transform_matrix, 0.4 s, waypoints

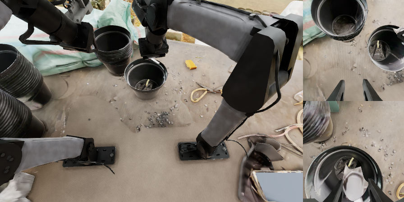R 360 -32 200, 46 7 -88, 16 -99 1, 41. L 282 169 301, 54 -14 -83, -26 -97 0, 30. Camera -85 -7 555, 52 -4 -85, -5 -100 1
right matrix: 0.873 0.162 0.461 0.360 0.146 -0.987 0.070 -0.032 0.466 0.006 -0.885 0.200; gripper: 0.041
left matrix: 0.803 -0.261 0.536 0.282 -0.218 -0.965 -0.144 0.169 0.555 -0.001 -0.832 0.301; gripper: 0.030

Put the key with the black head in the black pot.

right matrix: 0.873 0.166 0.459 0.344 0.151 -0.986 0.069 -0.006 0.464 0.009 -0.886 0.144; gripper: 0.000
left matrix: 0.803 -0.262 0.535 0.281 -0.219 -0.965 -0.144 0.169 0.554 -0.001 -0.832 0.301
